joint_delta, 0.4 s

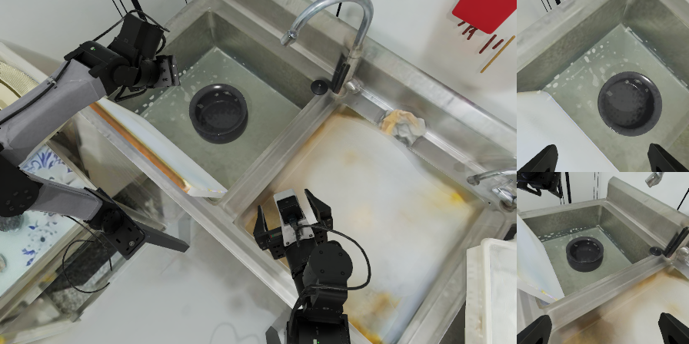R joints 35 70 55 -8 -18 -17, 292 -31 336, 52 77 -37, 85 -51 13, 91. L joints 10 85 73 -47 -16 -34, 359 422 260, 45 36 -82, 72 -69 9, 76. Camera 165 -77 901, 24 21 -95, 66 -75 0

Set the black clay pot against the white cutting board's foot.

R424501520325440511501 L445764613399631726492
